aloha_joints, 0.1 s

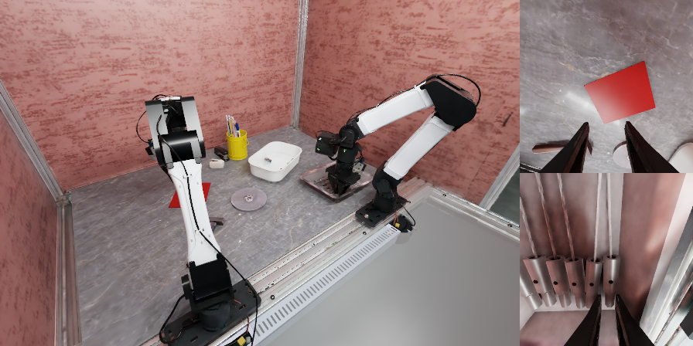R joints 23 68 28 -51 1 112, 138 -255 22, 1 -4 -100, -100 -2 -1, 21. L joints -12 126 113 -72 -6 -48, 438 218 104, 9 8 -99, 57 -82 -1, 50. Camera -270 375 561, 69 -47 -55, -57 -82 0
[-0.217, 2.200, 1.973, -1.259, -0.104, -0.832, 0.53, 0.397, 1.193, 0.497, -0.884, 0.021, 1.954, 0.23]

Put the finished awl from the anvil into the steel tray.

[-0.217, 2.200, 1.973, -1.259, -0.103, -0.832, 0.53, 0.393, 1.165, 0.543, -0.992, 0.021, 1.945, 0.23]
